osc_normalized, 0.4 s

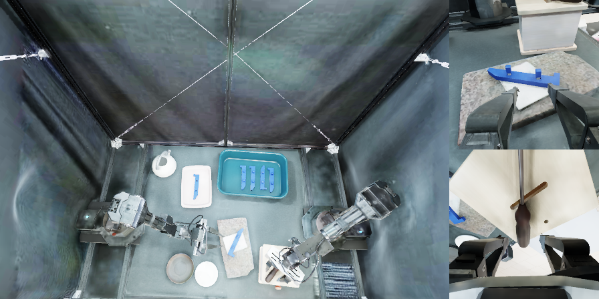R -205 -195 140, -28 25 -93, -67 -74 0, 46. L -75 15 70, -16 -96 -24, -99 16 0, 34. Camera -219 19 1258, 45 -1 -89, 2 -100 2

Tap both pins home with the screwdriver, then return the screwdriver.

[0.001, 0.000, -0.028, 0.000, 0.000, 0.000, -0.50, 0.024, 0.036, 0.008, -0.045, 0.017, 0.010, -0.11]
